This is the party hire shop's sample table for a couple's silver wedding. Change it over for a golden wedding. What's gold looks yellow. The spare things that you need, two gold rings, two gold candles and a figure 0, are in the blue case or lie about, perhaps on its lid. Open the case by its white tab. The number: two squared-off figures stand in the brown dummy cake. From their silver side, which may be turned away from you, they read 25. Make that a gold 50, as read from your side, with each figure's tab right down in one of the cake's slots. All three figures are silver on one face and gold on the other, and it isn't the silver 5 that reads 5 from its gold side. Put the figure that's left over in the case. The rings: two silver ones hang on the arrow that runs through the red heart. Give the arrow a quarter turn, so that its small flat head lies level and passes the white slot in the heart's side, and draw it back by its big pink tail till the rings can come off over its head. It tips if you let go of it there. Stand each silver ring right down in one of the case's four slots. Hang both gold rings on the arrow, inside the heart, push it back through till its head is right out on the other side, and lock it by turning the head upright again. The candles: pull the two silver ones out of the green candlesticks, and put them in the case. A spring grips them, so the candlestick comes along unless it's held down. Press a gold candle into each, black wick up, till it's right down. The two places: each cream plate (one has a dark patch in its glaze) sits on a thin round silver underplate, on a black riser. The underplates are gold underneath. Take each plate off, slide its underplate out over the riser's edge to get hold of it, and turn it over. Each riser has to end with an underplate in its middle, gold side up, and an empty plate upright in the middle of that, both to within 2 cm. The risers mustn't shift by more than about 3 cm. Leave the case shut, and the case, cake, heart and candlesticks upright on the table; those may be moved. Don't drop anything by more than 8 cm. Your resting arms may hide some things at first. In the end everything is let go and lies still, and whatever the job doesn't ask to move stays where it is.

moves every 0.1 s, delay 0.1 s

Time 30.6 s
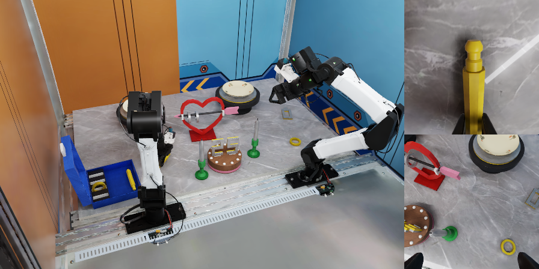C537 R570667524462573556583501556095 L456729503501600502589500454031

hold
hold
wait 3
L500484500507499501500
L500467500514499501500
L481464493515484498500
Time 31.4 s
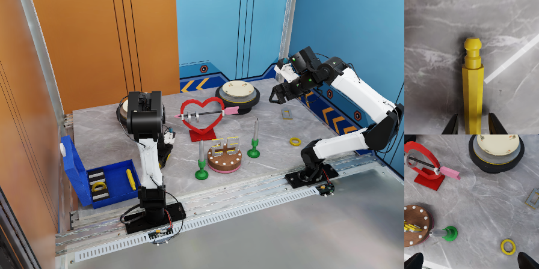C537 R570667524462573556583501556095 L456727502501600505589501454032

L462468487513468494500
L445482477506454489500
L443490472501450486500
L452490475502454486500
L459489479503458487500
